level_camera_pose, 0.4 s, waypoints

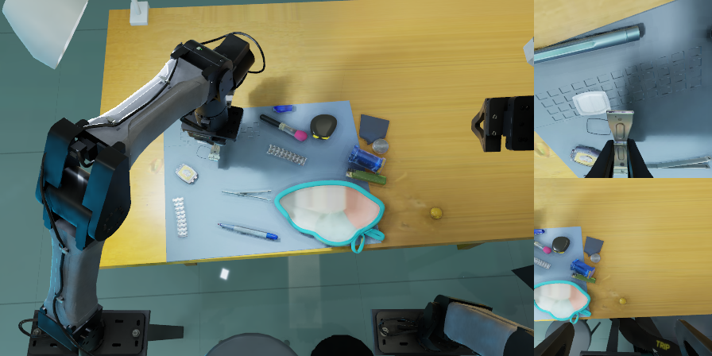R 350 543 275, -3 89 46, 100 1 3, 92. L -89 792 360, -1 100 -2, 98 0 -21, 13. Camera 839, 1 94 33, 100 -1 0
R587636319497589546600501503092 L478698340499600498598500479013

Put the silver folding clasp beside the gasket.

L478704340499600499598500481006
